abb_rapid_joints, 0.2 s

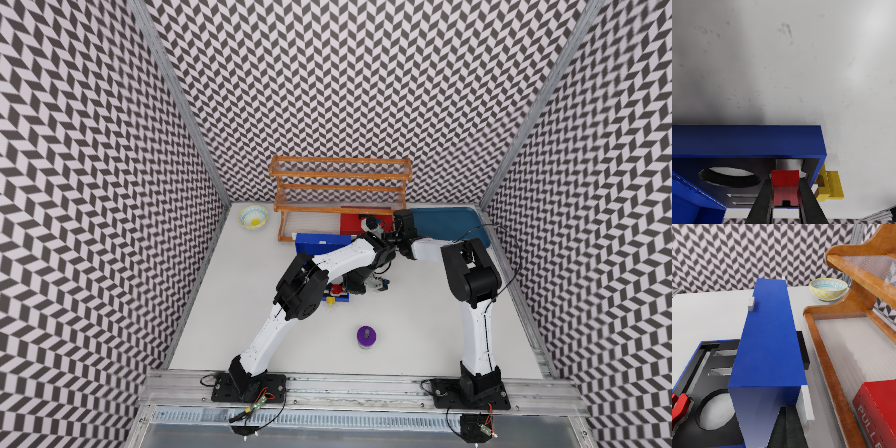R joints 19 125 77 17 -61 -28, 438 4 121, 10 96 -25, 99 -10 -1, 0. L joints -49 136 114 -83 -15 41, 296 35 51, 2 35 -94, -100 3 -1, 17. Camera -139 46 908, 64 3 -77, 3 -100 -1
T_ROB_R: MoveAbsJ [18.9,125.4,77.5,17.0,-61.3,-28.3], vmax, fine, tool0;
T_ROB_R: g_MoveTo 0.0;
T_ROB_L: MoveAbsJ [-48.9,135.6,114.3,-83.2,-15.2,40.7], vmax, fine, tool0;
T_ROB_L: g_MoveTo 17.3;

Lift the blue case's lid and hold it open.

T_ROB_L: MoveAbsJ [-48.9,135.5,114.1,-82.8,-15.2,40.7], vmax, fine, tool0;
T_ROB_L: g_MoveTo 1.7;
